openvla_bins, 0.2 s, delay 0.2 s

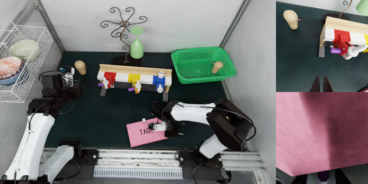R 185 222 864, 20 56 80, 12 -83 54, 47. L -273 -19 754, 19 -27 94, 97 -6 -21, 8. Camera 861, 0 -54 -84

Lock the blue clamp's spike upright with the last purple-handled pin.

128 128 128 127 127 128 4 128 128 128 128 128 128 21
